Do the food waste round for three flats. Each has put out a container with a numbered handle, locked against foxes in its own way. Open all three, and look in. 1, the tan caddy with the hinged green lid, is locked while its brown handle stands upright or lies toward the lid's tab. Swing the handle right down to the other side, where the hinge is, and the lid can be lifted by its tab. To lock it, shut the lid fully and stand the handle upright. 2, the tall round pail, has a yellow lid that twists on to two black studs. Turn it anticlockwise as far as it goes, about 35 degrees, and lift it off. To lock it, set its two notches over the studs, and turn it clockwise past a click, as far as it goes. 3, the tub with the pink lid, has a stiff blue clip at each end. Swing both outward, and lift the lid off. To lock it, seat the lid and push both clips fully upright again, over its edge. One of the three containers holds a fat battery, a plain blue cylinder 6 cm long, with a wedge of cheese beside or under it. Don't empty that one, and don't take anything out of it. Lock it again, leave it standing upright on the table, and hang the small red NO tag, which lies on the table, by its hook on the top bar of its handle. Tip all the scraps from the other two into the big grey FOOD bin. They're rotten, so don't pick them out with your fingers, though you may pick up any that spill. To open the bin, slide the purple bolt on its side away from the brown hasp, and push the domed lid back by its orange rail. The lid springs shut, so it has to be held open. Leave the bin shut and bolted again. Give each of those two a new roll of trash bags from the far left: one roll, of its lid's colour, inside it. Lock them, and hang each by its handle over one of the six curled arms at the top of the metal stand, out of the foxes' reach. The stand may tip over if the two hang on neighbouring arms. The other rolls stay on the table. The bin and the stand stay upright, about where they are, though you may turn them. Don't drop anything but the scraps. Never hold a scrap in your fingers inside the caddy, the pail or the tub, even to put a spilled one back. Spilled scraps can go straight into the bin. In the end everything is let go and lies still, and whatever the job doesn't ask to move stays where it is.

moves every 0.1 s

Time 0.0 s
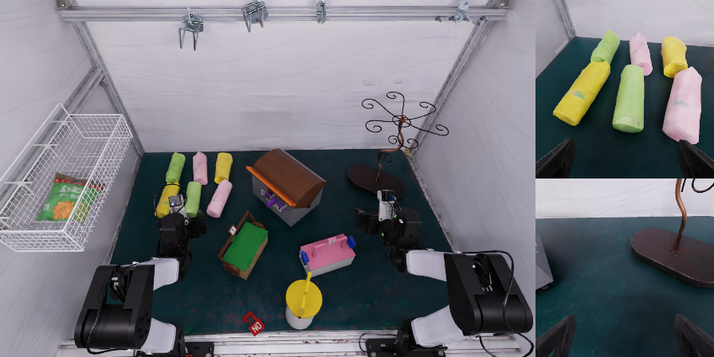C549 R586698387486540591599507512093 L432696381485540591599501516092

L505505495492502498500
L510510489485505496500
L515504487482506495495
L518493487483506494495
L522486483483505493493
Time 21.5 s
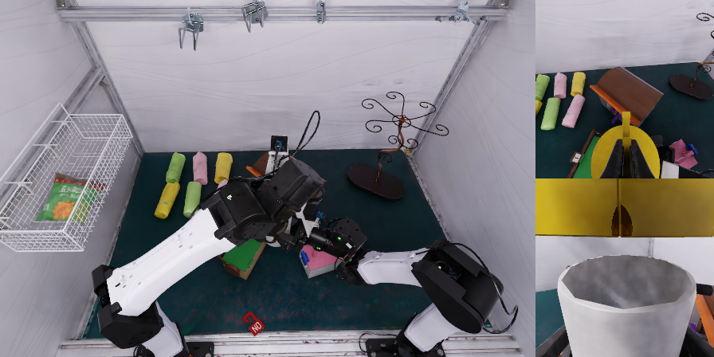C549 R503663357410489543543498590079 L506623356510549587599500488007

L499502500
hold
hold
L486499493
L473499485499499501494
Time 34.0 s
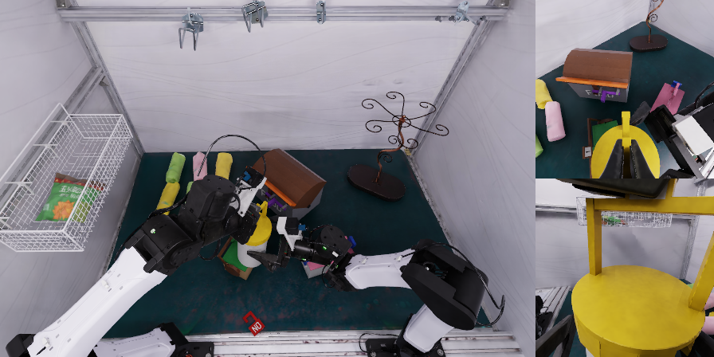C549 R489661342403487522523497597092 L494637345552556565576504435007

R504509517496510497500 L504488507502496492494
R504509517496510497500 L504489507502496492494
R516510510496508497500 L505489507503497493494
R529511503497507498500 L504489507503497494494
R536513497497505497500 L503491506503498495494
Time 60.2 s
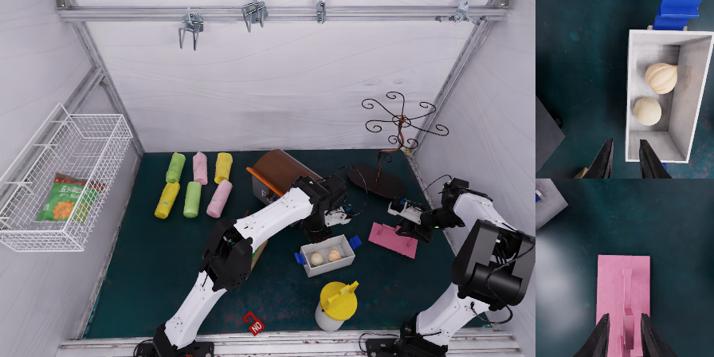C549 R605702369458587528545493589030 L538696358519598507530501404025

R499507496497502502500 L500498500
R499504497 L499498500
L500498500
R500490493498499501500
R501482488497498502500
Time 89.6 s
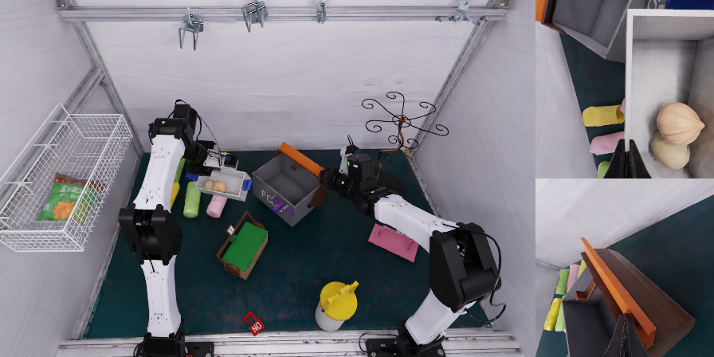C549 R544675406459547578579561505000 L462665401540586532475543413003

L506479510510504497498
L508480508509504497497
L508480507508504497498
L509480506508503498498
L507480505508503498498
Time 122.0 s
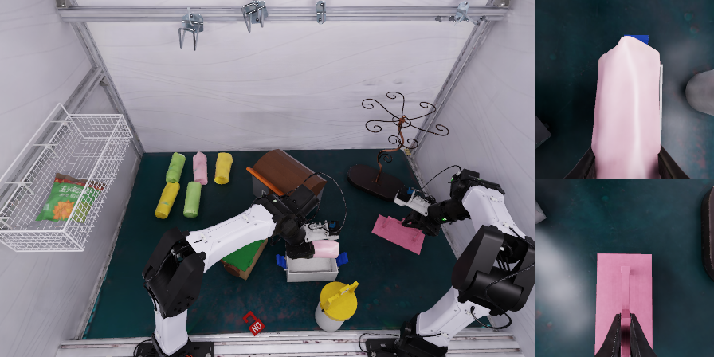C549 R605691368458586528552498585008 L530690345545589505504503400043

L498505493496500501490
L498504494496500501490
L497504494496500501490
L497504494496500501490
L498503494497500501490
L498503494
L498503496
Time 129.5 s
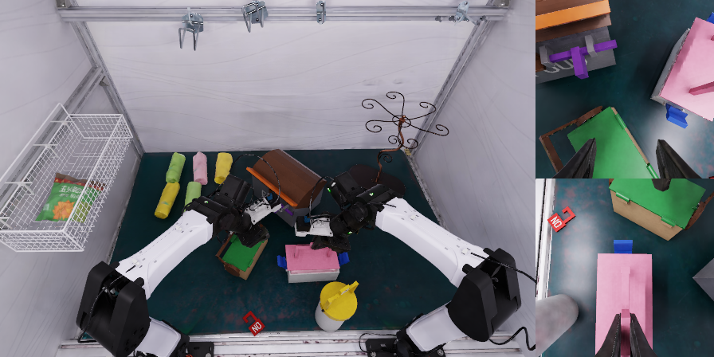C549 R531682344449586499496499600008 L496681357550581529548502412055

R503504500 L501499501
R503504500
R503503501
R503503501
R503503501
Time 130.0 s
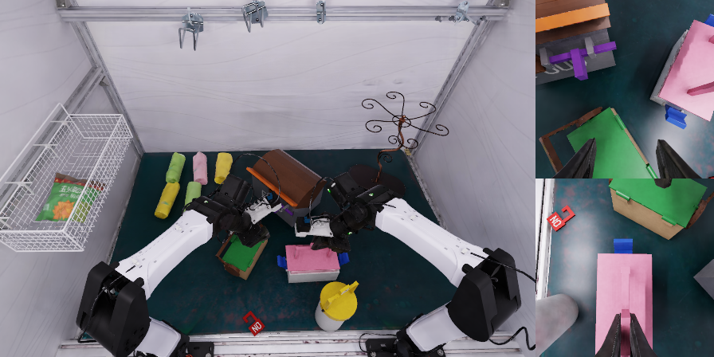C549 R531683344449586499496499600008 L497681357551581529548502412055

R503502500
hold
R501498501
R500498501
hold
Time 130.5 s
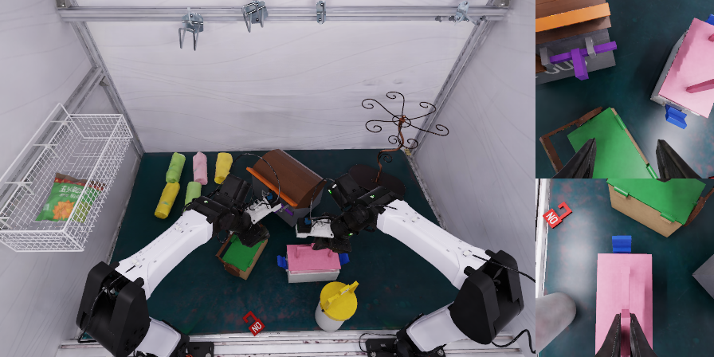C549 R532683344450587500497497600008 L497681357551581529548502412055

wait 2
R500503499
R501506499
R502509499499499500493
R502509499
R501507500500498501493
R500505500
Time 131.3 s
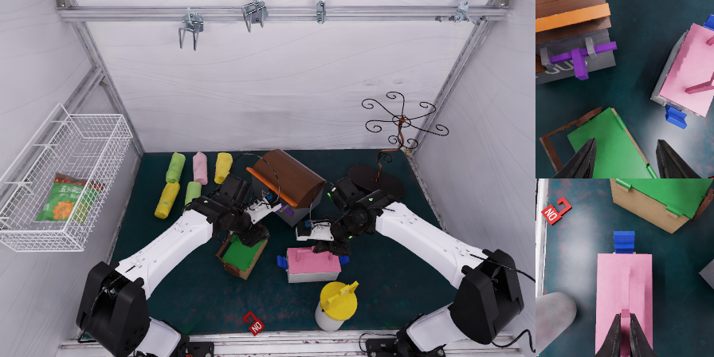C549 R532687343451587499497499600008 L497681357551581529548502412055

R499502500500497501493
hold
hold
hold
R499503501500498502493
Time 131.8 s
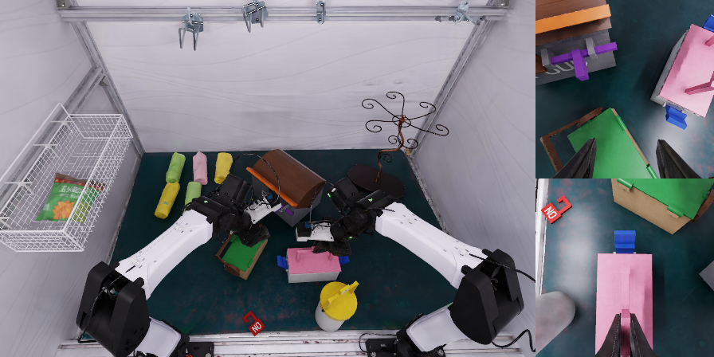C549 R532687343451587499495498600008 L497680357551581529548502412055

R498506502
R498507502
R498508500
R499509499
R500508498
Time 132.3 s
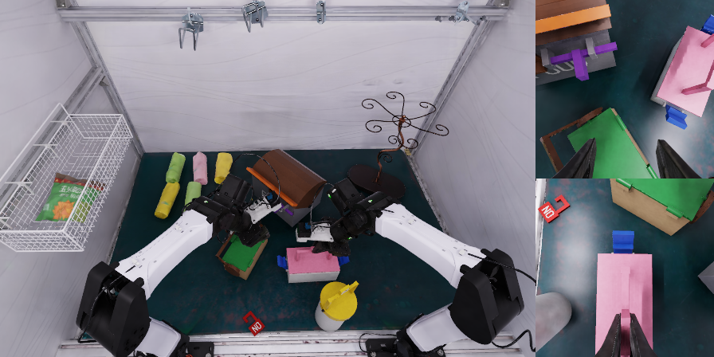C549 R532688344450586500495497600008 L497680357551581530548502412055

R500507498
R500507498
R500507498
R500507498
R500507498
R500507498
R500507498
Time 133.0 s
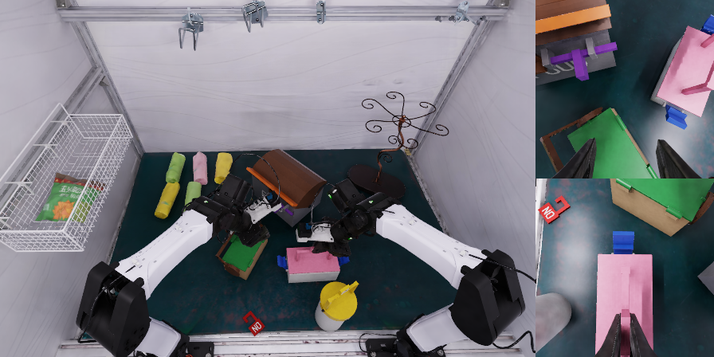C549 R532688344449586500495496600008 L497680357551581530548502412055

R500506498
R500506498
R500506498
R500506498
R500506498
R500501498
R500495498497500500493
R500495498497500500493
R500495499497500500493
R499495500
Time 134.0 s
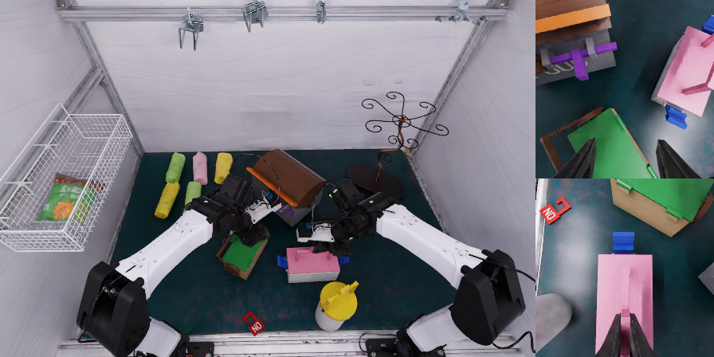C549 R532688344448585500494497600008 L497681357551581529548502412055

R499495500
R499495500
R499495499
R499496499
R500495500
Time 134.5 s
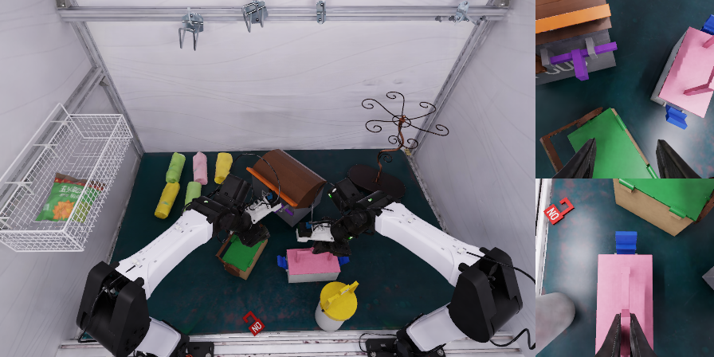C549 R532688343449586497494499600008 L497681357551581529548502412055

R499495502
R499496502
R500499501
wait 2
R500503502
R499505502501500500493
R499506502
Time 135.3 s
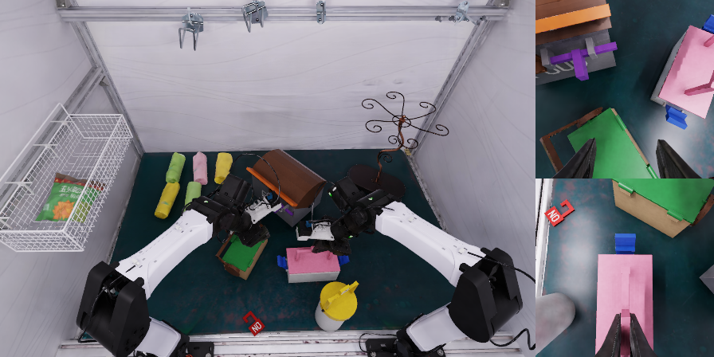C549 R532687344448585498494499600008 L497681357551581529548502412055

R500509501
R501512499
R502512498
R502509498
R501506499
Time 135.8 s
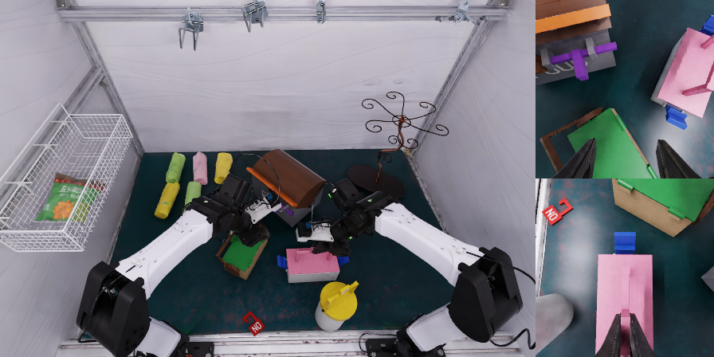C549 R532688344448585498494499600008 L497681357551581529548502412055

R501506499
R501505499
R501505499
R501504499
R501502500
R501502500
R501502500
R501502500
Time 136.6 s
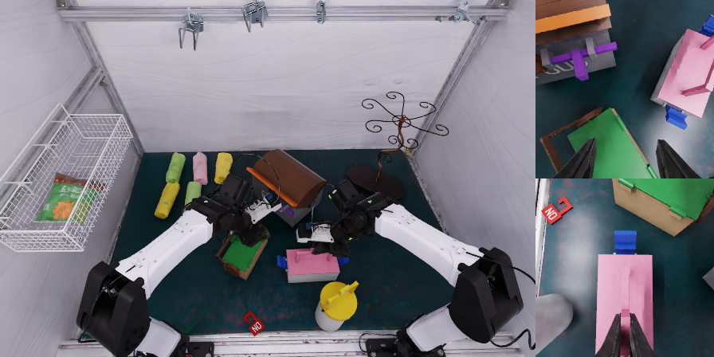C549 R532689344448585498494499600008 L497681357551581529548502412055

R500502500
R500502500
R501502500
R500502500
R500502500
R501502500
R501502500499500499523 L501503496495494499495
R501502500499500499523 L501505493489488497495
R501502500499500499518 L501508490484483497490
R500499500 L501510488481481497493
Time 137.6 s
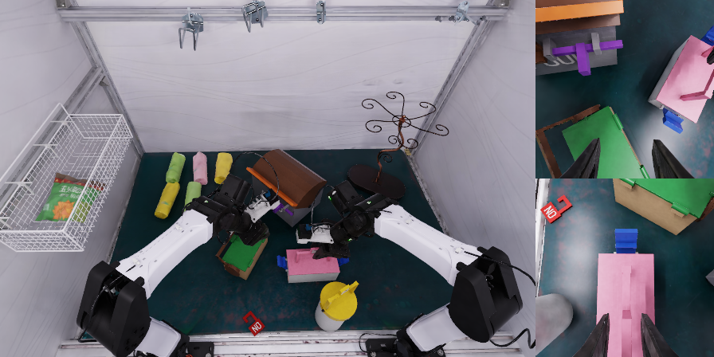C549 R532690343448585498494499600030 L497681357551581529555496416048

R500497500 L502512485479480498487
R500497500 L503511483479480498490
R500497500 L504510483480480498486
R500497501 L503509484480479499491
R508486496498499499500 L503509484481480499486
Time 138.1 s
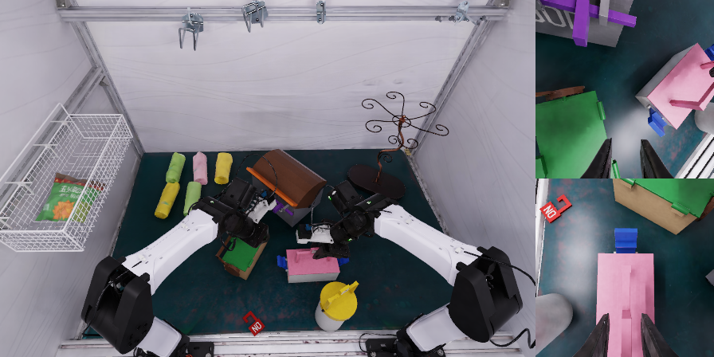C549 R532690343449586498494499600030 L498685353548585521574474437025

R516474490496498498500 L502509485482481500490
R518473489495498498500 L501507487485485501495
R515472495498500500500 L501508486485484501492
R510471502501502502500 L502509485484483502492
R507476504499509502500 L502510483482481502486
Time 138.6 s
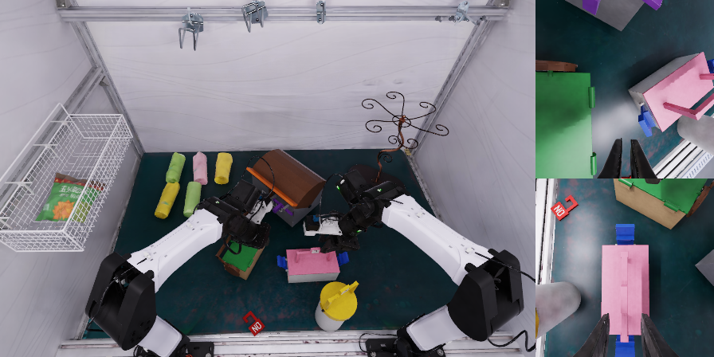C549 R537681345450587497496501600030 L499688350546588515584464459005

R505483503496515502500 L501511483481480503491
R507493499491520501495 L500510484482479503500
R510496499489523500495 L501509483482479504500
R513499500488525499493 L501509483483480504500
R515502499488526499495 L500509484484481505500
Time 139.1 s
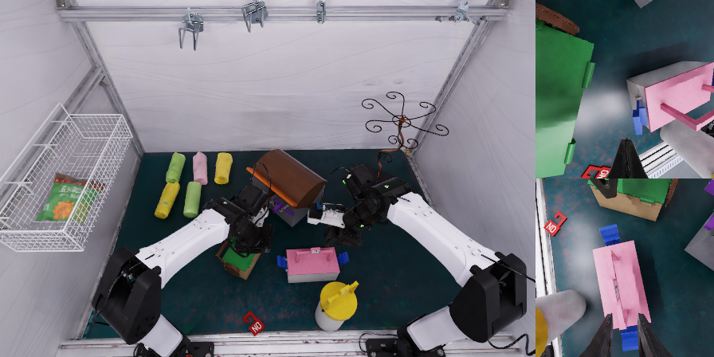C549 R540679347450587501518509598023 L500691345542590508590459487000

R517505498488527498493 L499509486486483505500
R518507497488527498495 L499508486488485505500
R518507498488527498494 L499506489491490505500
R518508499488527498500 L498505490494494505500
R519509499488526498494 L497505492496497505500
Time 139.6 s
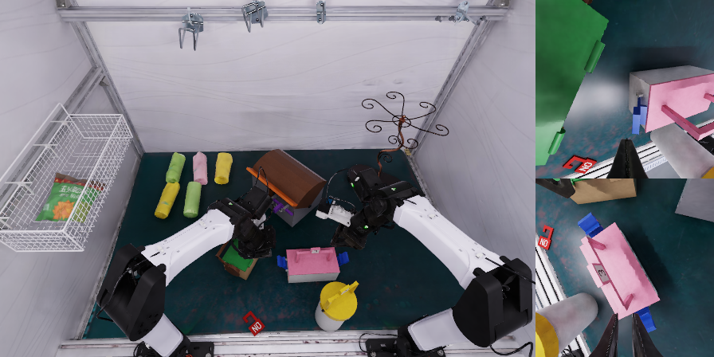C549 R547683347454589502547522585013 L501692343540591504591460504000

R519510498489526497500 L496504493497499504500
R520510497489526497500 L496504493498500504500
R520510497489526497500 L496504494498500504500
R520510498489526498500 L496504494498500504500
R520511497489526498500 L497503494498500503500
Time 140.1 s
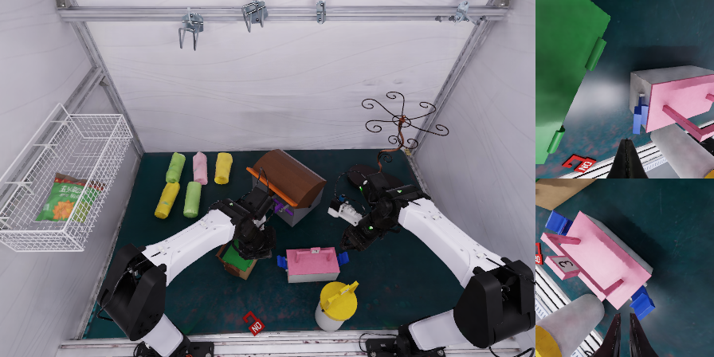C549 R554688346459591502571531563009 L501693343539592503592461505000

R519511496489526498491 L497502496
R518511496489525498491 L498501498
R517509497489525498500
R516509498489524498500
R512507498492519498500
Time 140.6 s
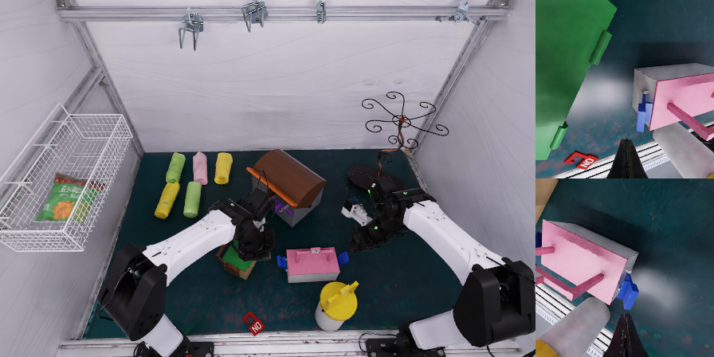C549 R561691346462592501587535535000 L501693342538593502592462506000

R511507498493517498500
R510508497493515499500
R510508498493515499500
R510508498492514499500
R509508498492514499500
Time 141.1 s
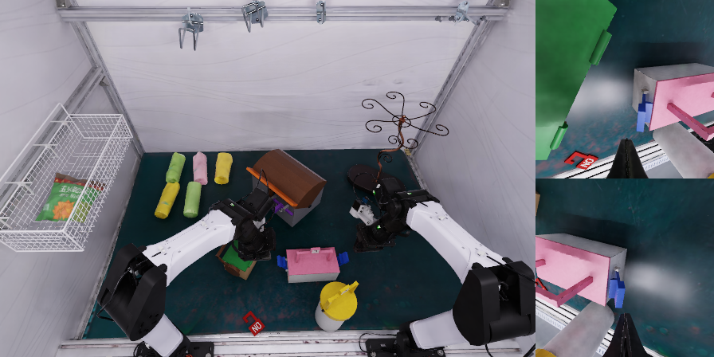C549 R564693346463593501591536519000 L501693342538593502592462506000

R507507498493511499500
R506507497494508499500
R506506497495506499500
R505506497496504499500
R504505496497503499500
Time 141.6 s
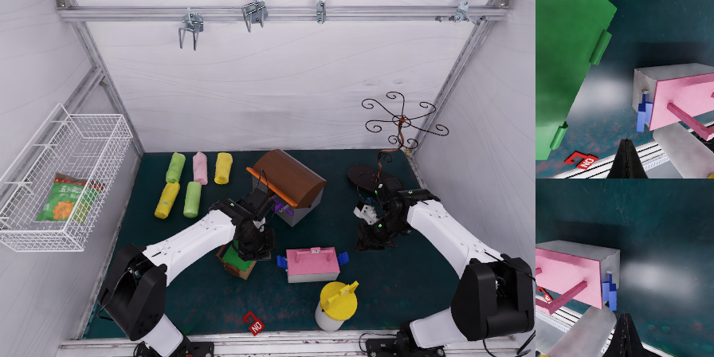C549 R566694346463593500592537510000 L501693342538593502592462506000

R503504496498502499500
R502504496498502499500
R502504496498502499500
R502504496498502499500
R502503496
R502501498
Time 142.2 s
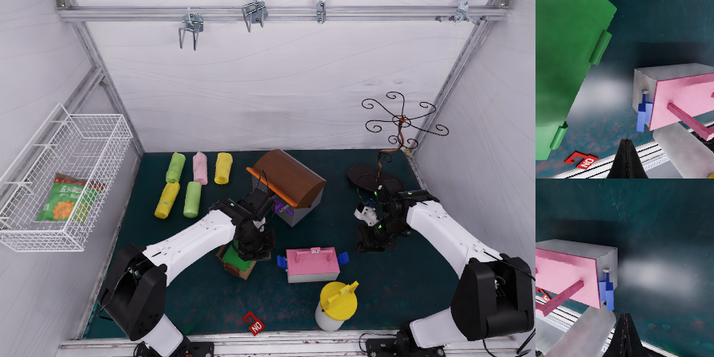C549 R566695345464593499593536507000 L501693342538593502592462506000

hold
hold
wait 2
R496507503502501501500 L506507503501499499500
R491514507503502501500 L512513506502499498500
R489518508503501501500 L514519505
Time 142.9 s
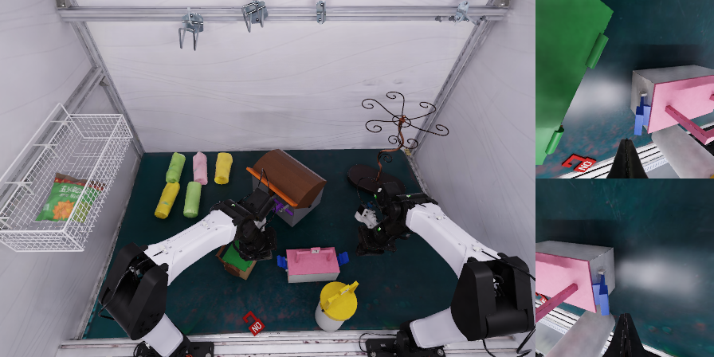C549 R566698345464593499593536505000 L502695342538592503592462506000

R487517510504501501500 L514524504
R487516507503500501500 L509524500500499501500
R488518504501500500500 L507523497499499502500
R487513502499500500500 L509515498
R486507501 L512508500
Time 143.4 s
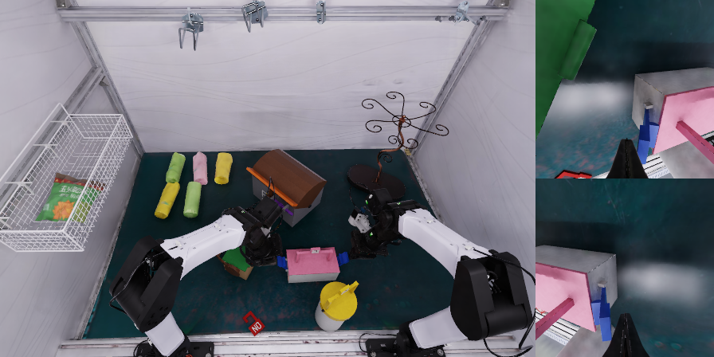C549 R563703345464593500593536505000 L505702342537593502593463507000

R485503501 L513503502
R485502502 L515499503
R489502502 L513497505
R487501502 L515496505502500497500
R484500501500499503500 L518495505502501496500
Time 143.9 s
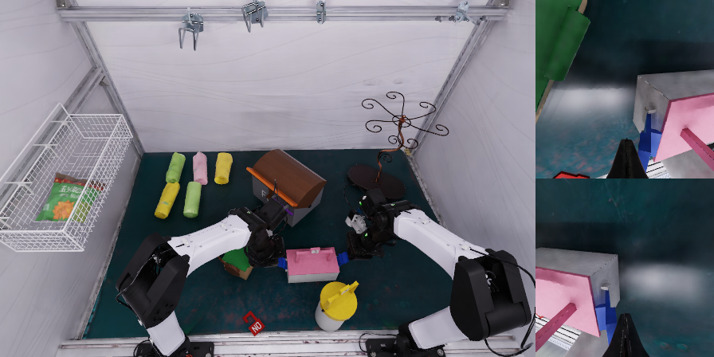C549 R561704344467594500594533503000 L506704341533595501594467508000

R482499501500498503500 L520495505502501495500
R479499500500497504500 L523494505502502494500
R477498500500496506500 L526493505503502493500
R478497500500496507500 L527492505503502493500
R480497501500496507500 L526492505503502492500
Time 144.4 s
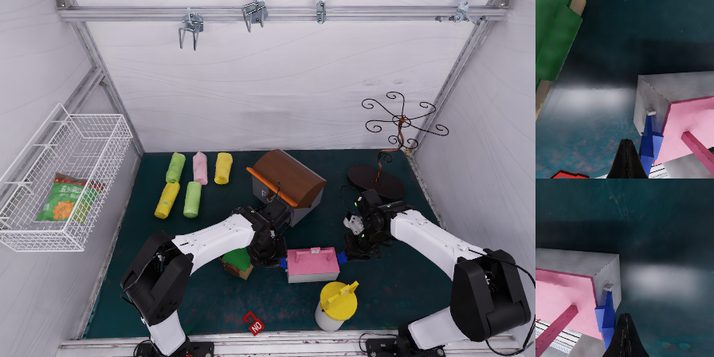C549 R559705344470595500595530502000 L507704341530595500595470509000

R481497501500496507500 L524492505503502492500
R482497501500496507500 L522493505503502492500
R482497502500496507500 L521494505503502492500
R482497502500496507500 L521494505503502492500
R484497502500497507500 L520494505503502492500
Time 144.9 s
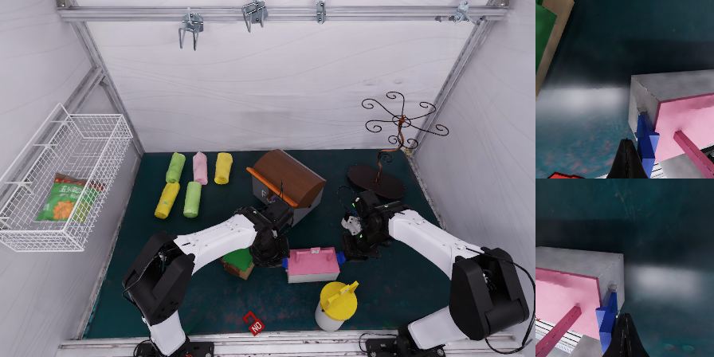C549 R557705344468595498595532504000 L509704341532595501595468507000

R487495503501498506500 L516494505502502493500
R492495503501499504500 L510495505502501495500
R495496503501499503500 L506496505501500497500
R495496503501499503500 L505496504501500497500
R495496502 L505496504501500497500
